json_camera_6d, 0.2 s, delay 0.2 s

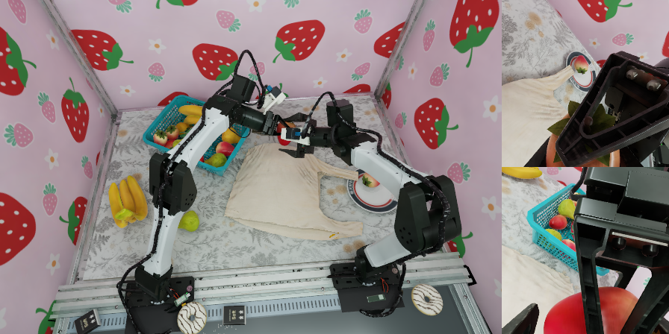R 102 -97 864, -84 -11 54, 8 -99 -7, 84. L 107 -107 863, 90 30 32, 30 9 -95, 46. Camera 900, -2 -54 -84
{"right": {"position": [0.102, -0.097, 0.864], "rotation": [-0.541, 0.019, -0.841, 0.080, -0.994, -0.074], "gripper": 0.084}, "left": {"position": [0.107, -0.107, 0.863], "rotation": [0.311, -0.951, 0.004, 0.302, 0.094, -0.949], "gripper": 0.046}}

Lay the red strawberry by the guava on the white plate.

{"right": {"position": [0.101, -0.104, 0.867], "rotation": [-0.545, 0.026, -0.838, 0.087, -0.992, -0.088], "gripper": 0.065}, "left": {"position": [0.106, -0.107, 0.864], "rotation": [0.311, -0.950, 0.005, 0.303, 0.094, -0.949], "gripper": 0.040}}
